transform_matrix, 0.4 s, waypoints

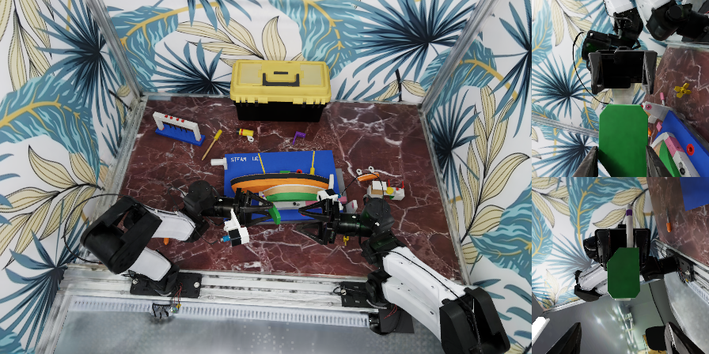R 144 -72 198, 6 100 -3, -32 -1 -95, 66. L 169 17 188, -4 -100 4, -30 -2 -95, 37. Camera -179 10 979, 50 2 -87, 5 -100 1
right matrix: 0.947 -0.316 0.056 0.144 -0.062 -0.006 0.998 -0.072 -0.315 -0.949 -0.025 0.198; gripper: 0.066
left matrix: -0.952 -0.304 -0.043 0.169 0.052 -0.021 -0.998 0.017 0.303 -0.952 0.036 0.188; gripper: 0.037

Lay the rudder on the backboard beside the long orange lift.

right matrix: 0.944 -0.322 0.075 0.144 -0.079 0.002 0.997 -0.033 -0.321 -0.947 -0.023 0.194
left gripper: 0.000
